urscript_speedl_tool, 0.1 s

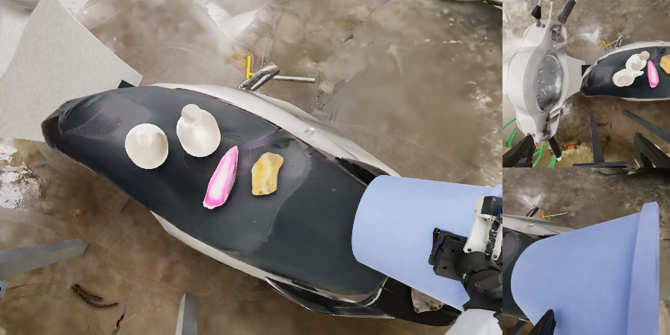R 451 736 -32, 22 87 44, 96 -11 -25, 61. L -338 531 163, 22 87 43, 88 1 -47, 93. Camera 1853, 13 99 12, 99 -13 0

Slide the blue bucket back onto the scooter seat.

speedl(in_tool([0.006, 0.000, -0.003, 0.00, 0.00, 0.00]), a=5) # right
rq_move(89) # right
speedl(in_tool([0.000, 0.000, 0.000, 0.00, 0.00, 0.00]), a=5) # left
rq_move(0) # left
